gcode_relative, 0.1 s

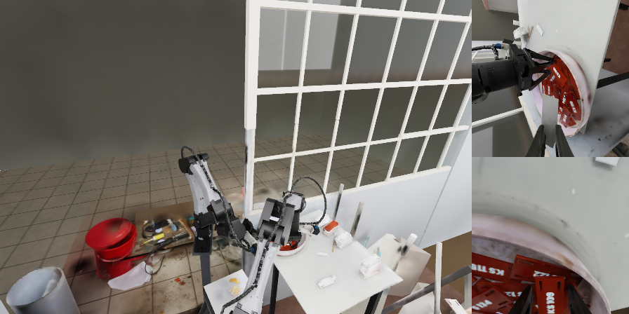R 368 62 26, 9 0 -100, -41 -91 -4, 37. L 206 69 108, 88 -2 -47, -47 -6 -88, 12. Camera -136 -595 800, 31 86 -40, 94 -33 0

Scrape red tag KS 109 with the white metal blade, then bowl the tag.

T1 G91 G1 X0.0 Y0.0 Z0.0 A0.0 B0.0 C0.0 S41.6
T2 G91 G1 X0.0 Y0.0 Z0.0 A0.0 B0.0 C0.0 S5.3
